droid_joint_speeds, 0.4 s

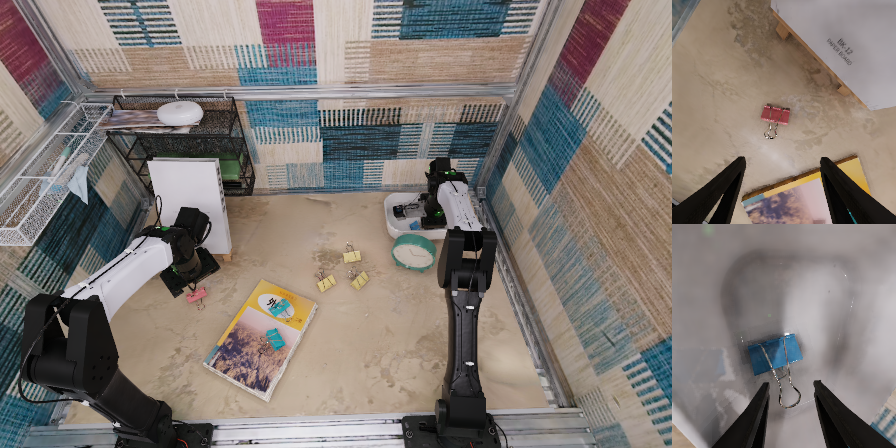R joints -6 147 137 -62 -2 -95, 565 -359 48, 30 1 -95, 95 0 30, 44. L joints -10 95 71 -54 -14 -48, 345 288 115, 23 21 -95, 64 -77 -1, 74. Camera -120 -75 884, 63 0 -77, -3 -100 -2

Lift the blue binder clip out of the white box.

[0.00, 0.01, 0.02, -0.01, 0.00, 0.00, 0.56, 0.00, 0.01, 0.00, 0.01, 0.00, 0.00, 0.15]
